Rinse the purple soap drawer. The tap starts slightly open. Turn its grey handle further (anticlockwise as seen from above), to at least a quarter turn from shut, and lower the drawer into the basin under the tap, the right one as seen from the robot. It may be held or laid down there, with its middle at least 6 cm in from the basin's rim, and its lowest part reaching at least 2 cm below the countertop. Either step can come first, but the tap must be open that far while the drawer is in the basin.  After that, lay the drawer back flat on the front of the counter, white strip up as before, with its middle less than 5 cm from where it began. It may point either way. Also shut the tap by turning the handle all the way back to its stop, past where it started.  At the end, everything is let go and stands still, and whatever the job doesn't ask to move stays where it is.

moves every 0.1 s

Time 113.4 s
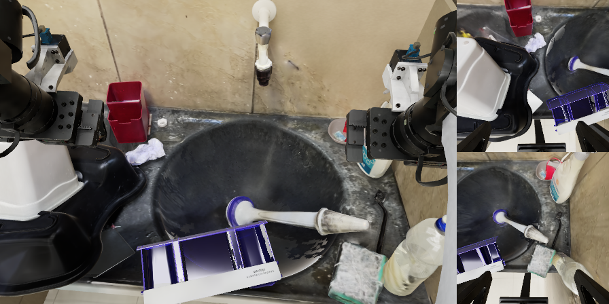C550 R556600334501588547600502493095 L441600341505590544600498492095

R491498508504500499470 L509507491500505500489
R482495516508501499470 L518514482500509500489
R467490530515502498485 L533524468500517501494
R459482539522505497500 L545525459503525501500
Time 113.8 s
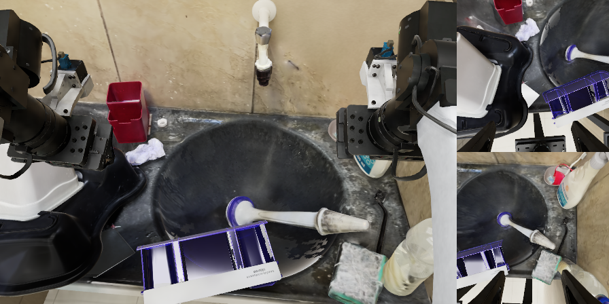C550 R547602339500586550600501497065 L447608334509592538598497483084

R457476546529508497500 L550529457505530501500
R460472550533511498500 L550532459505531500500
R465470555536513498500 L551536464504533500500
R466466558539513499500 L551539467504534499500
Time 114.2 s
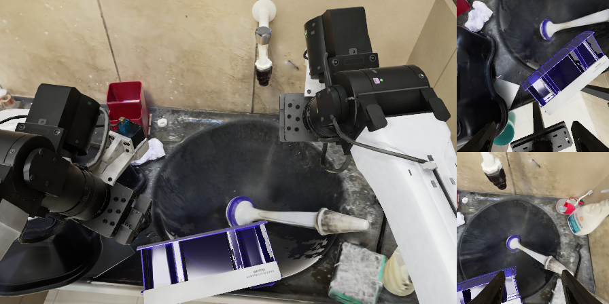C550 R532601350503575566600497498065 L461620319519592534589498455084

R469464559542513499500 L550542471504536499500
R470464560544513499500 L548543475504537499500
R475466559544512499500 L545543482504538498500
R477466557545511500500 L544543488504538497500
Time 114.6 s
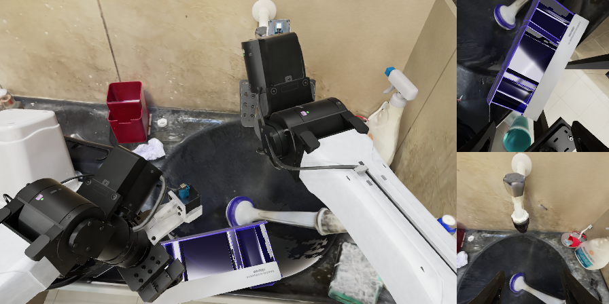C550 R519599368511545589599494491065 L476639306528594520561499421084

R484464548543510500500 L539537495504536495500
R488461540541509500500 L537532499504534494500
R493460529535507500500 L531523503504528494500
R497462520530505501500 L527517503504525494500
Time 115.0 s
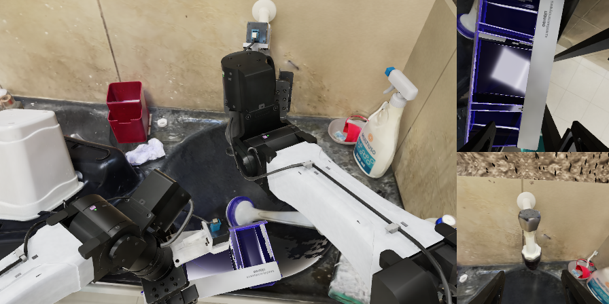C550 R514597380517516597599496484065 L483652305532594510536498407084

R499467510521504501500 L520506503504517494500
R500474504515503501500 L515499501503512494500
R500481501509502501500 L511497499502508495500
R499489501506501500500 L509498497500506496500
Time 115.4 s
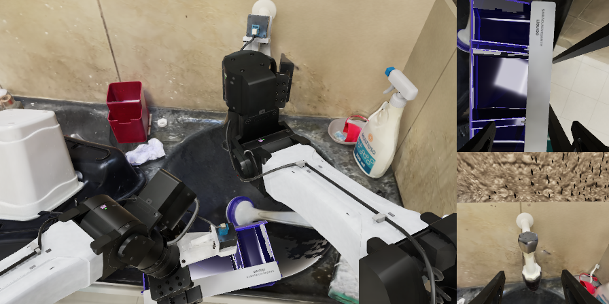C550 R515591382519504598598499481065 L486653306535593510527500404084

R499494500504501500500 L507498496499505497500
R498495500 L507499495499504497500
R498498500 L506499496499504497500
L504499497499502498500
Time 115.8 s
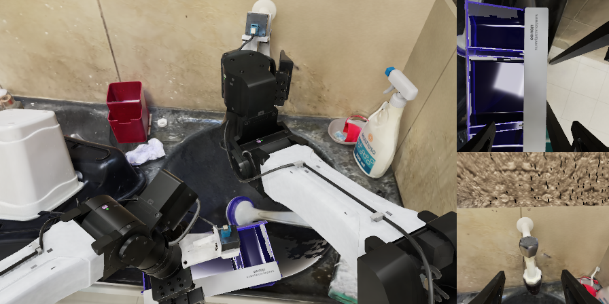C550 R514589382520501598598500480065 L487653306537592508524499403084

L502500499
L500500499
hold
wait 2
R500503509 L506506502
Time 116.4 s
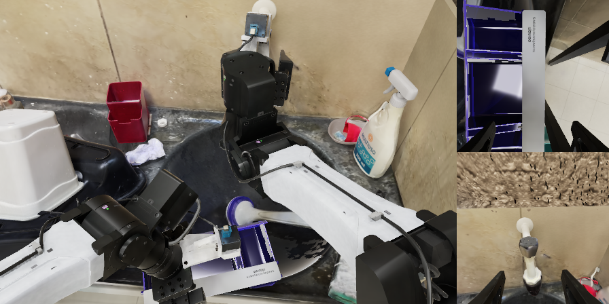C550 R514589382520500598598500480065 L488653305538592508523498403084

R500504518 L513512505500501500500
R501503528 L517522506
R502494533 L517527508
R506482532504499502500 L515526508502497499500
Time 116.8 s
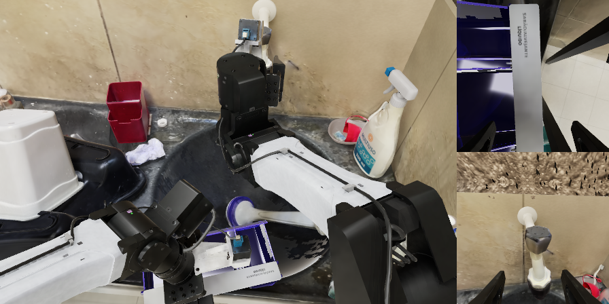C550 R513597390521505598598496479065 L492660304537593503519496402084

R507478529505499503500 L513523509503496499500
R505480522505498502500 L510516510504496498500
R503483518504497502500 L507512511505496499500
R502484512503497502500 L504505510504496499500
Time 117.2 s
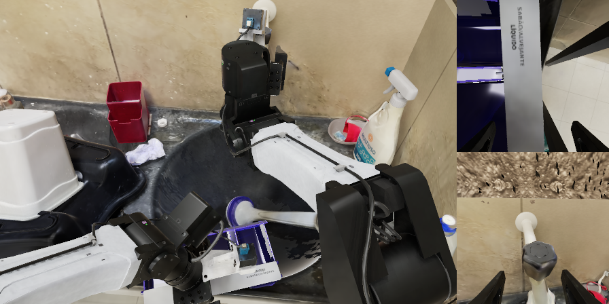C550 R515596395521504598598497479065 L495666305538592503519496402084

R502482509504498502500 L502502509504496500500
R502482506504498502500 L500501508503496501500
R503484505503499502500 L498501506502496502500
R503484505503499502500 L497502505502496502500
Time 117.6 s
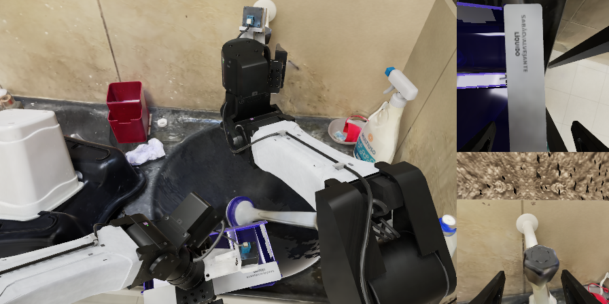C550 R514595396521503598598498479065 L495666306540592505519497402084

R503484505503499502500 L497502505502496502500
R503488504 L497502505502497502500
R501495502 L498501503
L499500502
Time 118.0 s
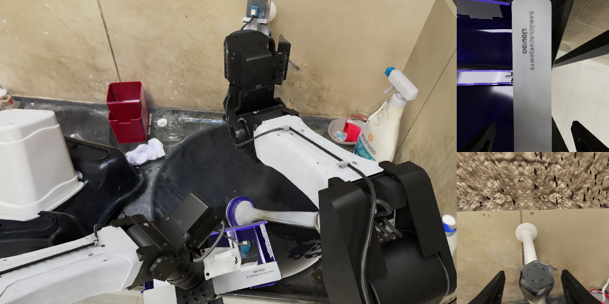C550 R515591397520501598598499480065 L495667307538592508522499402084

hold
hold
hold
hold
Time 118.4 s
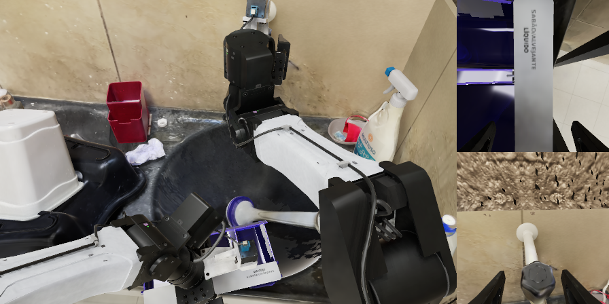C550 R515591397520501598598499480065 L495667307538592508523499403084

hold
hold
hold
hold
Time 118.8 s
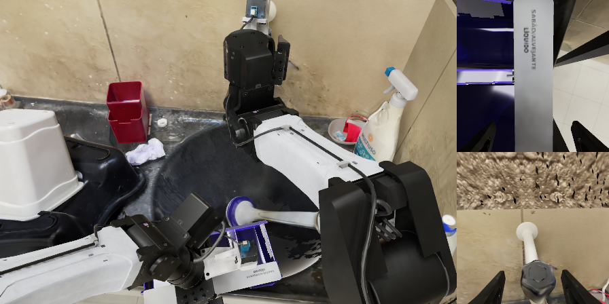C550 R515591397520502598598499480065 L495667307538592508523499403084

R502498499500500500486 L500500500500500500486
R503497497500500500486 L500500500500500500486
R503497497501500500460 L500500500499500500460
R503497497501500500460 L500500500500500500460
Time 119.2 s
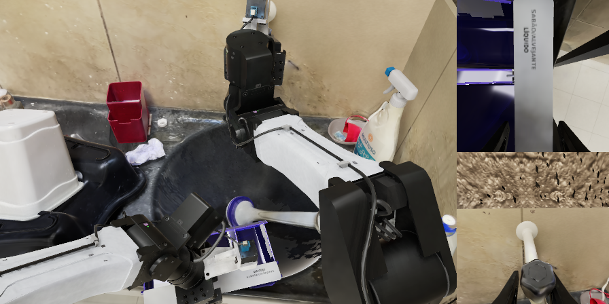C550 R515592397520502598598499480030 L495667307537592508523499403046

R503496497501500500466 L500500500500500500460
R500496497501498500476 L501499500500500500464
R500496497501498500476 L501499500500500500465
R500496498501498500476 L500499500500500499465
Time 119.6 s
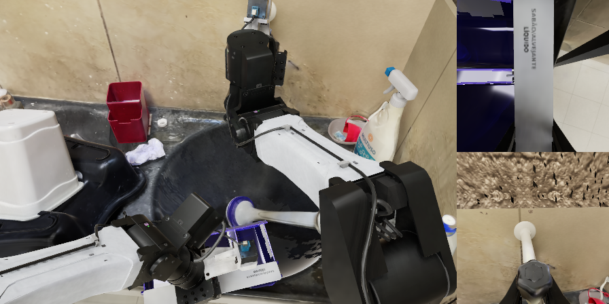C550 R516592397521502598598499479025 L495667307537592508523499403036

R499496498501491500490 L501490500
R498497498501484500490 L501481500
R497497498501475500490 L505468511499497499490
R497497498501469500490 L510456522499493498490
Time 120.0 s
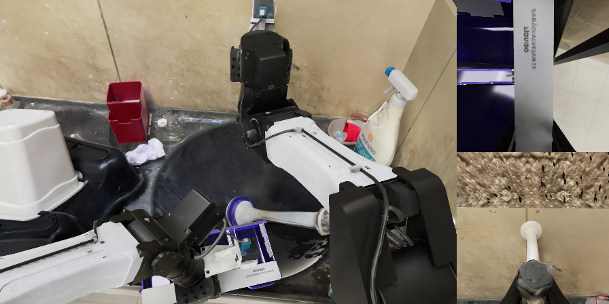C550 R515592397510503599599499490025 L494665306536593506523498403036

R496497497501466501490 L517460538498487496490
R496497497501465501490 L518473546496483496490
R496497497502466501490 L516489548494480497490
R497497497502466501490 L517493549494480497490
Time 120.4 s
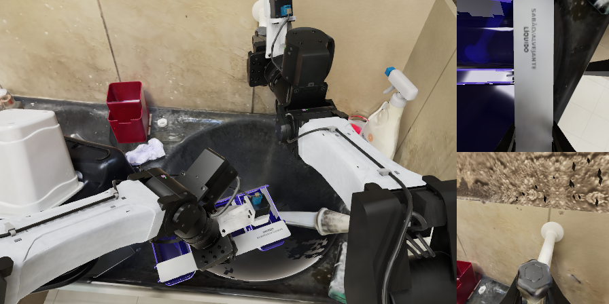C550 R514592397470503595595499530025 L501657321536593509539495408036

R498496496502467502490 L521491553496480495490
R498497496501467502490 L523489558498480494490
R499497496500466503490 L523491561499480493490
R499497496499465504490 L523493563499480493490
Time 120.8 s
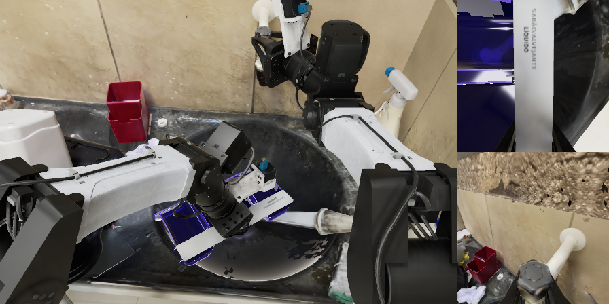C550 R513592396440502580580496561025 L507658336534593510555489418036

R499497496497465504490 L522497563500480493490
R500497496496466505490 L522500563500479493490
R500498496495467505490 L519508559500481493490
R500498496494468504490 L517515556501481494490
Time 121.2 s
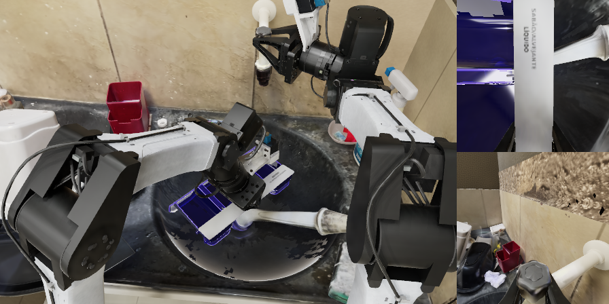C550 R513591395417501556556495583025 L513661350535593512568484428036

R501498497493472504490 L512522543502486495490
R502499498493477503490 L508525532503491496490
R502499499492486503490 L505519524505495496490
R503499500492494502490 L503514521506496496490
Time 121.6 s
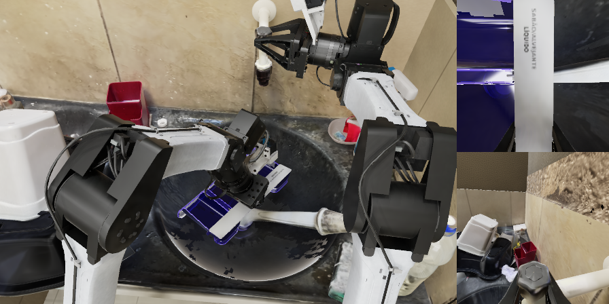C550 R513591395405499531531494595026 L515671357535593513574481436036

R503499501491499502490 L501507517506497497490
R503499501491500502490 L499504514504498498490
R503499501491500502490 L498501512503498499490
R503499501492500502490 L498500511503498499490
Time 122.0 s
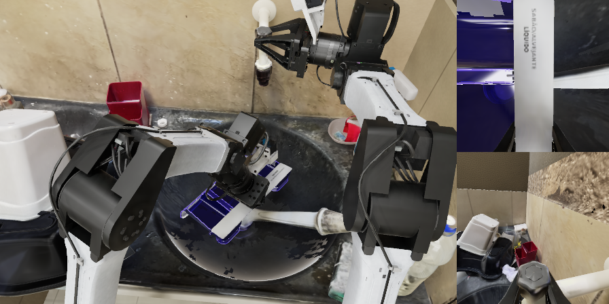C550 R513591395404500529529495595026 L516673359536592515574482436036

R503499501492500502490 L498500511503498499490
R503499501492501502490 L498500511503498499490
R503499501493501502490 L498500509503498499490
R503499502493502502490 L498500507
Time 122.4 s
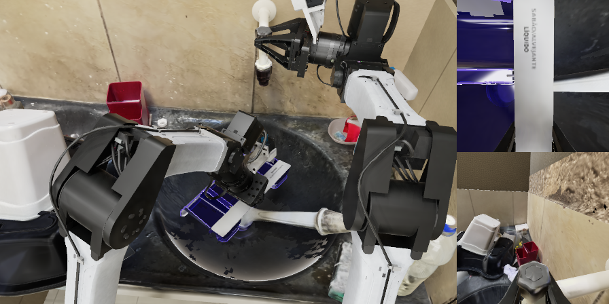C550 R513591395404500528528495596026 L516673361537591517575482436036

R502499502493502502490 L499499504
R502499502494502502490
R502499502496502501490
R502500501
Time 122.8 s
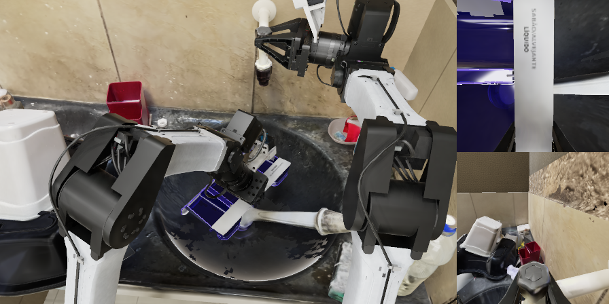C550 R513591394404500528528500596026 L516673362537591519575482436036

R502500501
R502500501
R502500501
R502500501
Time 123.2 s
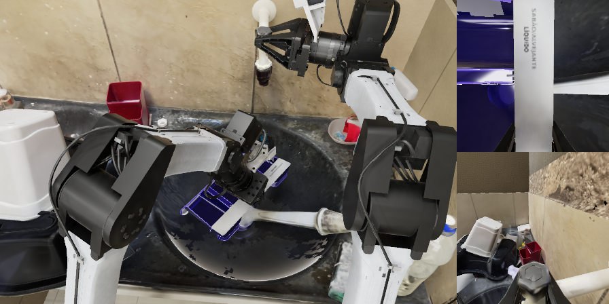C550 R513591394404500528528501596026 L516673362537591518575482437036

R502500501
R502500501
R502500502500506500490 L500486499
R502500502500511500490 L500472498
R502500503500520500490 L495456484500504501490
R503500504500528500490 L492440472502508501490
R503500504502532499490 L488437455506515500490
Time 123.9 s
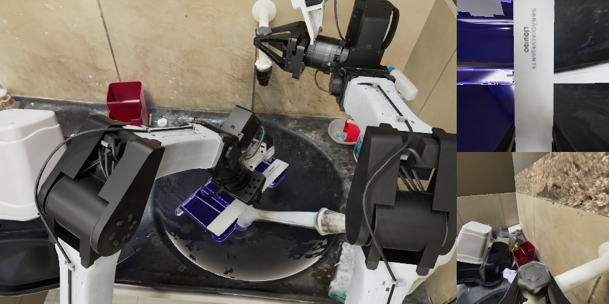C550 R513591395409501541541506591026 L514669359535592516575482437036

R503500505505532498490 L483447441507521501490
R504500504506532497490 L479470427505525504490
R504500504506532496490 L480485422503527506490
R504500504507533496490 L479491423504528505490
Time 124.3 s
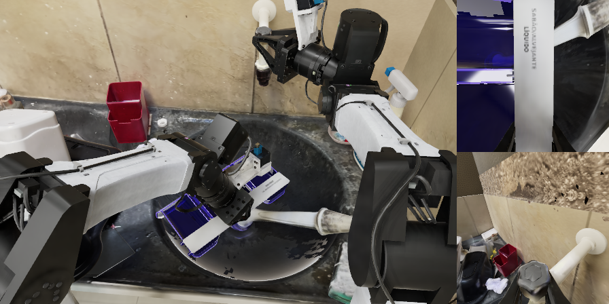C550 R513591395429503570570509571026 L506657338537592516561489421036

R504500504507533495490 L479490425505528504490
R504501504507534495490 L479492428506528503490
R504500503507534494490 L479496429506529503490
R505501503507535493490 L480508439505526503490
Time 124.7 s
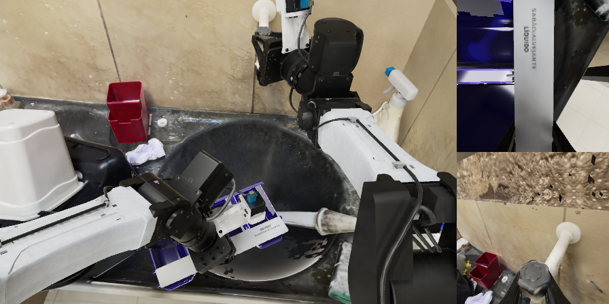C550 R514591396455505589589509545026 L499656317538592512539495408036

R505501503507535493490 L482517449504523504490
R505500503507535492490 L489522467502516503490
R507500502507536491490 L496523482502511501490
R507500502506536490490 L502515495503507499490
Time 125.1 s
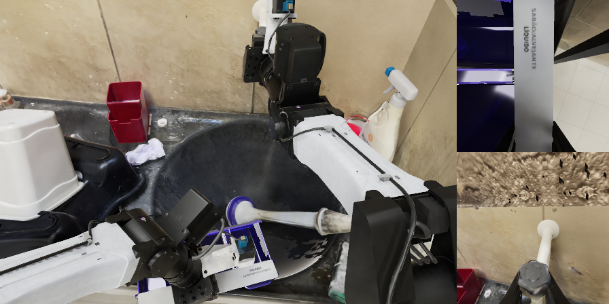C550 R514591396486506599599509514026 L493665305535594506527496404036

R507500502506535490490 L507509501505505497490
R506500501505535489490 L508503502504505497490
R505500501504535489490 L507501500503504498490
R504500501503533488490 L505499499502504499490
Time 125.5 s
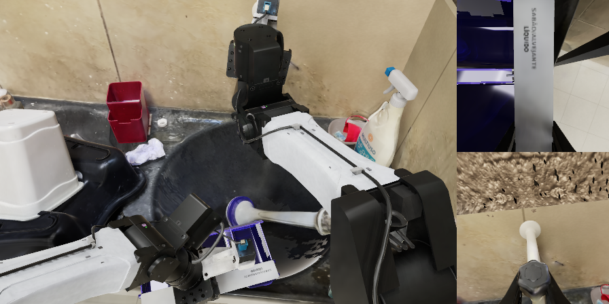C550 R515591396514506599599509486025 L494667306536593508526498404036

R504500500502530488490 L504499498501504499490
R503500500501524488490 L504499497501504499490
R502500500501520487490 L504499497501504499490
R502500500500517487490 L503499497501504499490
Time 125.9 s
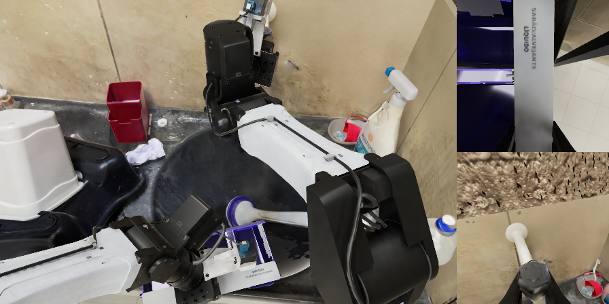C550 R516591396539505592592509461025 L494667306537593508525499403036

R501500500499516487490 L502499498
R501500500499516488490 L501499498
R501500500498516488490 L501499498
R501500500497515488490 L501499498
